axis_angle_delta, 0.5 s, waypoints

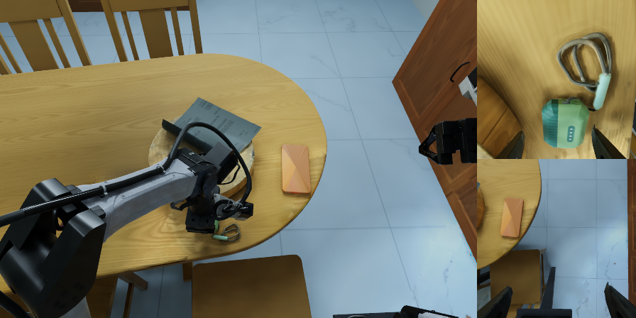R 276 -360 315, 48 0 -88, -1 -100 0, 92. L 278 89 35, 2 -1 -100, -99 11 -3, 65. Camera 8 18 709, 55 -2 -83, -4 -100 0

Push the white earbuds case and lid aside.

right position: 0.0 0.0 0.0
left position: -0.8 0.6 -1.4; rotation: 0.53 0.85 0.00 1.8; gripper: 6.4
